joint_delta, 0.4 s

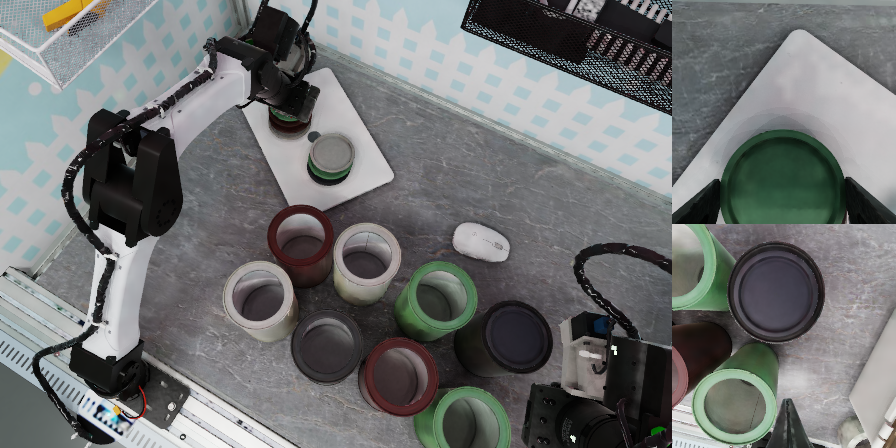R joints 18 76 80 -77 1 0, 254 -224 211, 27 8 -96, 30 -95 1, 0. L joints 4 137 118 -42 0 0, 578 340 51, 47 3 -88, 6 -100 0, 87. Camera 135 5 762, 33 17 -93, 48 -88 2

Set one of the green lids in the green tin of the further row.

R496484510507496503500 L455345506339504514497
